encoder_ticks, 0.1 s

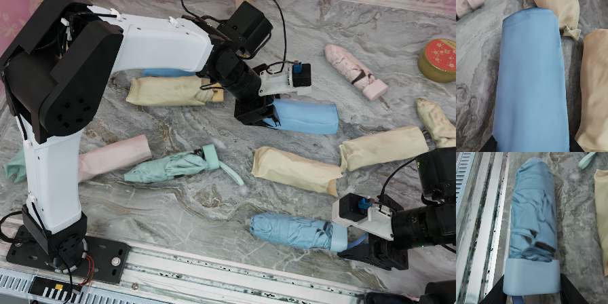R joints 17 55 21 -45 -41 -70, 104 -157 54, -6 67 -74, 100 3 -5, 51. L joints -34 112 73 -25 30 43, 325 -9 58, 5 -62 -78, -99 -11 2, 47. Camera -120 4 706, 47 9 -88, 19 -98 1
2246,2669,2288,1534,1584,1255,51,1667,3326,2883,1765,2384,2542,47

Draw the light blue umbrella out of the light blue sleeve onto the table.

2330,2692,2234,1714,1591,1355,10,1658,3373,2884,1835,2365,2498,4
